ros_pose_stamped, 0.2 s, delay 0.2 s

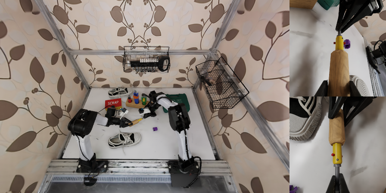R 346 -45 73, -25 56 -79, 91 42 1, 6. L 299 68 55, -1 -96 -29, -68 -21 71, 30. Camera -123 -57 912, 63 1 -77, 1 -100 -1
right_pose: {position: {x: 0.3464, y: -0.0454, z: 0.0728}, orientation: {x: -0.509, y: -0.796, z: -0.180, w: 0.272}}
right_gripper: {position: 0.0059}
left_pose: {position: {x: 0.2994, y: 0.0680, z: 0.0546}, orientation: {x: 0.748, y: -0.293, z: 0.213, w: 0.556}}
left_gripper: {position: 0.0298}

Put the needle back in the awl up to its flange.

right_pose: {position: {x: 0.3450, y: -0.0435, z: 0.0726}, orientation: {x: -0.505, y: -0.799, z: -0.179, w: 0.273}}
right_gripper: {position: 0.0228}
left_pose: {position: {x: 0.2997, y: 0.0680, z: 0.0552}, orientation: {x: 0.747, y: -0.294, z: 0.215, w: 0.556}}
left_gripper: {position: 0.0000}
